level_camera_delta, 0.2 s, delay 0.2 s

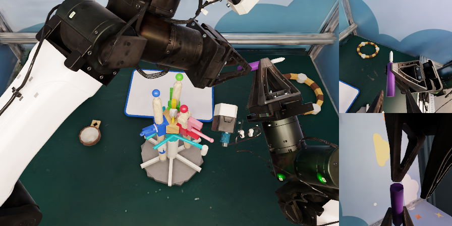R 167 317 300, -27 -50 82, 14 -87 -48, 12. L 114 295 289, 88 45 16, 29 -25 -92, 34. Camera 703, 1 84 54, 100 -1 0

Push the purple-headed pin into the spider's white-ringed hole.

R500500500500500500488 L515515503498501502499
